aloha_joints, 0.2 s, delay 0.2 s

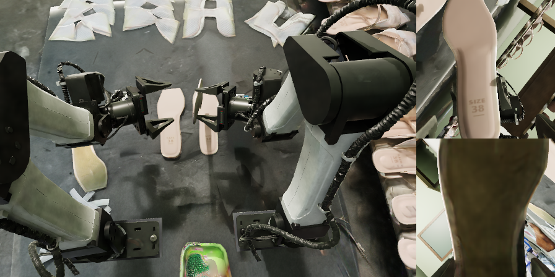R joints 3 122 29 53 -60 97, 322 -21 190, 34 88 -32, -71 2 -70, 71. L joints 5 109 29 30 65 -77, 312 62 222, 35 -88 -32, 62 -3 78, 93. Camera 46 -8 749, 30 -5 -95, -6 -100 3
[0.096, 1.894, 0.500, 0.529, 1.143, -1.350, 0.99, 0.060, 2.126, 0.511, 0.929, -1.040, 1.699, 0.76]

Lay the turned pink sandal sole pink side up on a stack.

[0.093, 1.895, 0.491, 0.518, 1.218, -1.359, 1.00, 0.072, 2.115, 0.522, 0.985, -1.102, 1.697, 0.60]
